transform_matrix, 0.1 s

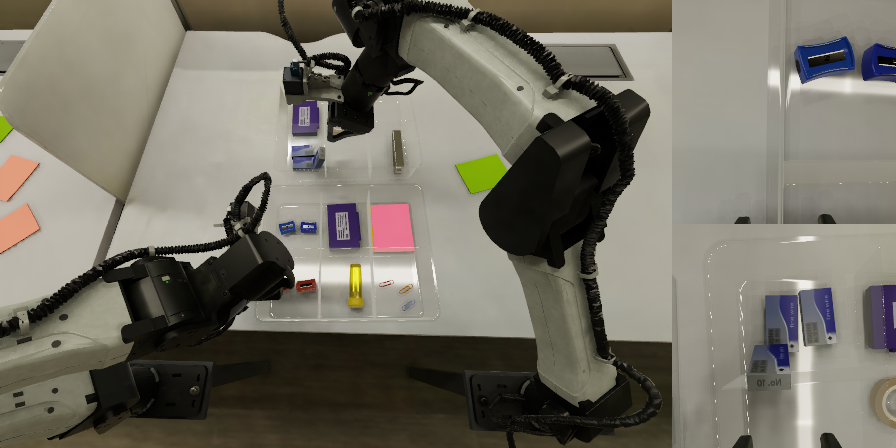R 433 18 123, 5 44 -90, 100 1 7, 30. L 197 130 43, 50 -9 -86, 5 -99 13, 30. Camera 58 -4 544, 40 2 -91, 3 -100 -1
right matrix: -0.040 0.998 0.053 0.433 0.898 0.013 0.439 0.018 0.438 0.065 -0.897 0.123; gripper: 0.030
left matrix: 0.866 0.049 0.498 0.197 0.108 -0.990 -0.089 0.130 0.489 0.130 -0.863 0.043; gripper: 0.030

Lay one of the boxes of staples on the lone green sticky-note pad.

right matrix: -0.074 0.996 0.045 0.427 0.940 0.054 0.338 0.023 0.334 0.067 -0.940 0.109; gripper: 0.043
left matrix: 0.866 0.049 0.498 0.197 0.107 -0.990 -0.088 0.130 0.489 0.130 -0.863 0.043
